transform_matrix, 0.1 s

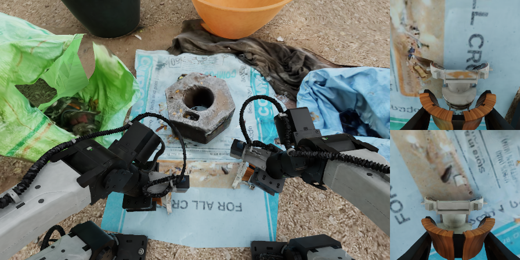R 201 -153 56, 12 27 -95, 91 -41 0, 63. L 139 122 65, 1 -17 -99, -100 -7 0, 64. Camera 53 -2 571, 47 4 -88, 4 -100 -2
right matrix: 0.388 0.913 0.123 0.201 0.871 -0.407 0.274 -0.153 0.301 0.001 -0.954 0.056; gripper: 0.063
left matrix: 0.065 -0.998 0.014 0.139 -0.983 -0.066 -0.171 0.122 0.171 -0.002 -0.985 0.065; gripper: 0.064

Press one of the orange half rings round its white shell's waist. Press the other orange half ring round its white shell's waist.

right matrix: 0.386 0.915 0.118 0.198 0.870 -0.403 0.283 -0.149 0.306 -0.007 -0.952 0.042; gripper: 0.059
left matrix: 0.067 -0.998 0.008 0.136 -0.974 -0.067 -0.216 0.115 0.216 0.007 -0.976 0.053; gripper: 0.060
